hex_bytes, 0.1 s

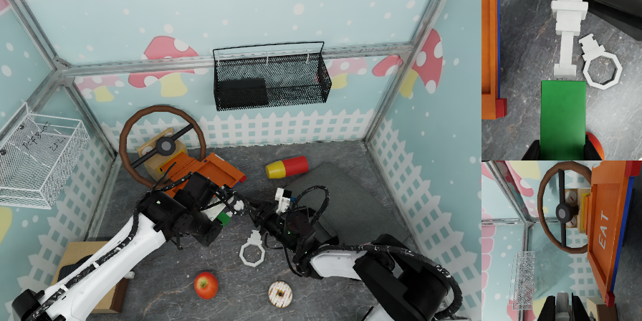R -2 675 397, -72 2 69, -1 100 -3, 10. L -100 660 310, 24 93 29, 74 2 -67, 31. Camera 861, -3 77 64, 100 3 0

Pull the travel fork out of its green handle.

80E8007FF800800800FFF800800800800800800FFF
